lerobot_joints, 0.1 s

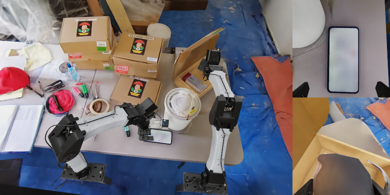R joints 0 139 123 -28 17 16, 644 -344 118, 70 -29 -66, -39 -92 -1, 74. L joints -50 97 68 -39 17 39, 213 -24 90, 2 -46 -89, -100 3 -3, 94. Camera -81 -5 916, 50 3 -86, 9 -100 2
{"right_j1.pos": 0.4, "right_j2.pos": 139.3, "right_j3.pos": 123.4, "right_j4.pos": -27.5, "right_j5.pos": 17.1, "right_j6.pos": 15.8, "right_grip.pos": 78, "left_j1.pos": -49.6, "left_j2.pos": 97.1, "left_j3.pos": 67.7, "left_j4.pos": -38.7, "left_j5.pos": 16.7, "left_j6.pos": 39.0, "left_grip.pos": 99}

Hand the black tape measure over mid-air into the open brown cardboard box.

{"right_j1.pos": 0.7, "right_j2.pos": 142.1, "right_j3.pos": 126.4, "right_j4.pos": -27.6, "right_j5.pos": 18.8, "right_j6.pos": 16.7, "right_grip.pos": 65, "left_j1.pos": -50.1, "left_j2.pos": 100.2, "left_j3.pos": 69.5, "left_j4.pos": -40.1, "left_j5.pos": 16.5, "left_j6.pos": 39.7, "left_grip.pos": 100}
